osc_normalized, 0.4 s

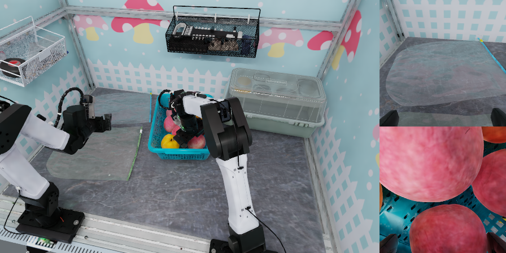R 397 -86 53, 25 -10 -96, 75 -61 26, 92. L 396 317 119, 94 15 -31, 15 -99 -1, 94. Camera -242 -194 744, 71 14 -69, 19 -98 0

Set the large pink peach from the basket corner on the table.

[0.012, -0.004, -0.034, 0.000, 0.000, 0.000, -1.00, 0.000, 0.000, 0.000, 0.000, 0.000, 0.000, -1.00]
